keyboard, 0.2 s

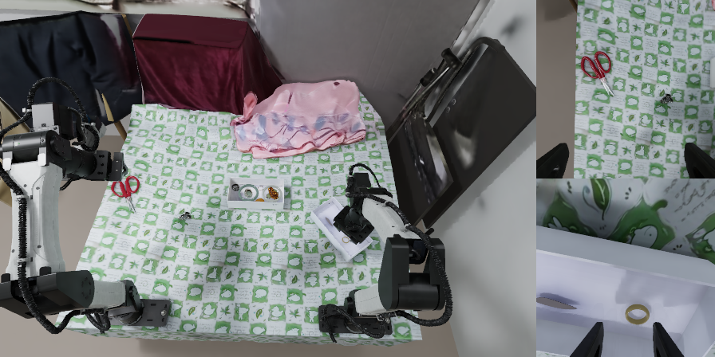R 268 883 381, 1 100 5, 70 3 -71, 40. L -391 635 438, 2 89 45, 100 -2 -1, 94. Camera 932, 2 83 55, 100 -3 0

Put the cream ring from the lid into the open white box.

R> f1 s1 x1
